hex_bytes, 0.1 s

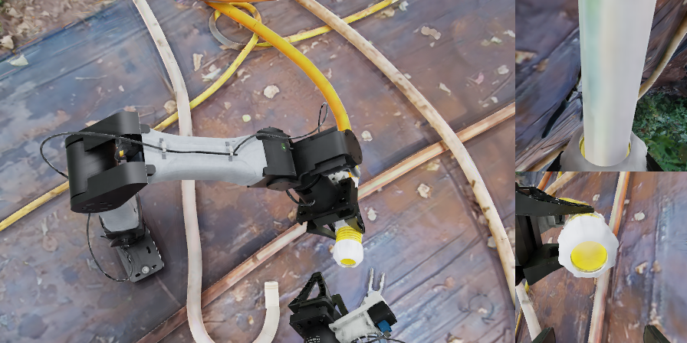R 115 854 49, 17 54 82, 56 64 -53, 62. L 160 874 153, 57 66 -49, 80 -57 16, 47. Camera 1003, 0 96 29, 100 0 0

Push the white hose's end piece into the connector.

76B8087DF78B7877575447FE8047F67F880A7F7FEE
